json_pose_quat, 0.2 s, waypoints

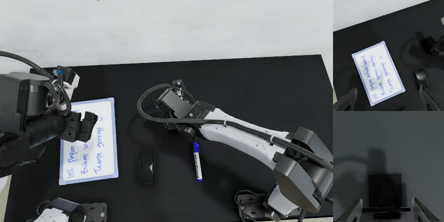R 309 -39 66, 44 5 -90, 13 -99 0, 69. L 245 227 287, 49 -16 -86, -32 -95 0, 91. Camera 55 17 807, 34 -2 -94, -5 -100 0
{"right": {"position": [0.309, -0.039, 0.066], "rotation": [0.013, -0.972, -0.064, -0.226], "gripper": 0.069}, "left": {"position": [0.245, 0.227, 0.287], "rotation": [0.043, 0.951, -0.156, 0.264], "gripper": 0.091}}

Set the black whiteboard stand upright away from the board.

{"right": {"position": [0.305, -0.037, 0.053], "rotation": [0.012, -0.975, -0.071, -0.209], "gripper": 0.051}, "left": {"position": [0.246, 0.227, 0.287], "rotation": [0.042, 0.951, -0.154, 0.264]}}
